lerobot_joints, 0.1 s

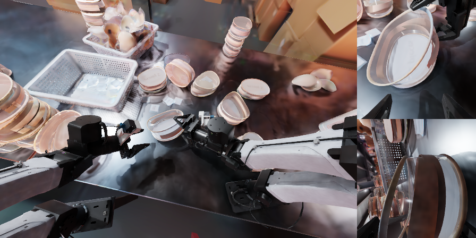R joints 42 90 17 49 -4 89, 268 -52 82, 63 67 -40, -29 -27 -92, 93. L joints -22 78 18 21 41 27, 232 97 76, 30 -82 -48, -94 -35 1, 66. Camera 59 10 530, 47 -12 -87, -12 -99 7
{"right_j1.pos": 41.9, "right_j2.pos": 89.9, "right_j3.pos": 17.1, "right_j4.pos": 49.3, "right_j5.pos": -4.4, "right_j6.pos": 89.0, "right_grip.pos": 99, "left_j1.pos": -21.9, "left_j2.pos": 78.3, "left_j3.pos": 17.6, "left_j4.pos": 21.2, "left_j5.pos": 40.5, "left_j6.pos": 27.2, "left_grip.pos": 69}

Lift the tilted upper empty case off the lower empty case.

{"right_j1.pos": 42.0, "right_j2.pos": 83.5, "right_j3.pos": 19.8, "right_j4.pos": 25.4, "right_j5.pos": -4.0, "right_j6.pos": 88.5, "right_grip.pos": 100, "left_j1.pos": -21.9, "left_j2.pos": 78.3, "left_j3.pos": 17.6, "left_j4.pos": 21.2, "left_j5.pos": 40.5, "left_j6.pos": 27.2, "left_grip.pos": 68}
